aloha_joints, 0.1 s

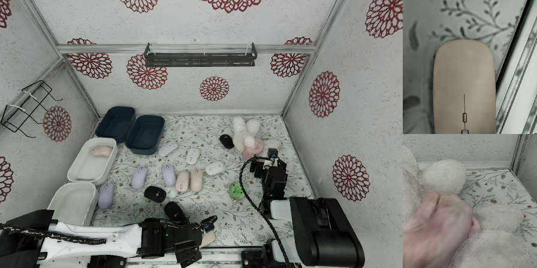R joints -4 86 13 55 7 -2, 361 -346 123, 95 -18 -24, -17 -98 7, 91. L joints -82 89 48 -23 -5 -14, 61 -35 63, 15 -42 -89, -93 -38 2, 81. Camera -59 -62 796, 64 0 -77, -1 -100 0
[-1.428, 1.556, 0.837, -0.402, -0.090, -0.243, 0.89, -0.062, 1.493, 0.233, 0.955, 0.120, -0.030, 1.00]

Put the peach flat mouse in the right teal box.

[-1.416, 1.621, 0.807, -0.252, -0.120, -0.233, 0.89, -0.062, 1.493, 0.233, 0.955, 0.120, -0.030, 1.00]
